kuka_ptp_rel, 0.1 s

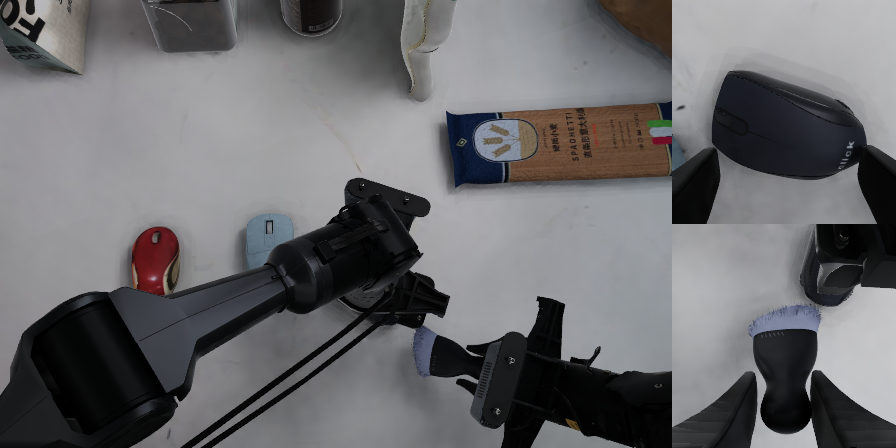R joints 14 73 -9 -94 -29 39, 165 -147 74, 29 57 -76, 95 -27 16, 28. L joints -57 123 -86 2 57 -39, 245 -35 45, 4 0 -100, -29 -96 -1, 78. Camera 20 -10 987, 31 1 -95, 3 -100 0

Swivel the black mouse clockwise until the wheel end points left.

R: GRIP(0.0)
L: PTP_REL {A1 0.39, A2 0.86, A3 -1.36, A4 -0.79, A5 1.37, A6 -10.72}
L: GRIP(78.4)
